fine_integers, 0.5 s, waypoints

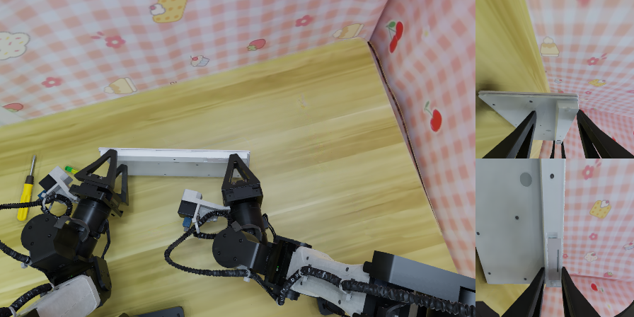R 276 -20 113, 98 1 -21, 21 -5 98, 24. L 322 201 101, 87 -44 -23, 25 -2 97, 58. Camera 141 0 758, 22 -4 -98, -19 -98 0
27608,-2001,11314,13963,13421,11404,2402,32154,20055,10133,15414,10483,7095,5818

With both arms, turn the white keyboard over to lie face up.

27606,-2001,11314,13960,13422,11407,0,31648,20134,9123,16567,11889,5861,5846
